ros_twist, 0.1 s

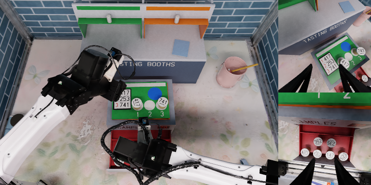R 155 -11 124, 33 10 -94, 11 -99 -7, 48. L 358 82 238, 53 -36 -77, -51 -86 4, 66. Camera 2 -4 867, 45 1 -89, 1 -100 -1

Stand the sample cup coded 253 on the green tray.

right_twist: {linear: {x: -0.024, y: 0.053, z: -0.028}, angular: {x: -0.01, y: 0.05, z: -0.11}}
right_gripper: {position: 0.047}
left_twist: {linear: {x: 0.005, y: 0.000, z: 0.000}, angular: {x: 0.00, y: 0.00, z: 0.00}}
left_gripper: {position: 0.066}
